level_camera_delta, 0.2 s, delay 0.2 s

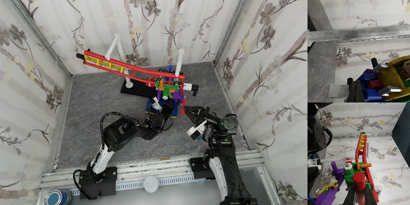R 134 648 341, -90 -12 41, 12 -99 -3, 14. L 99 806 486, 52 -8 85, 3 -99 -11, 0. Camera 961, -2 86 51, 100 2 0

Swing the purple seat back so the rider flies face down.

R500500500500500500486 L505485495504503496500
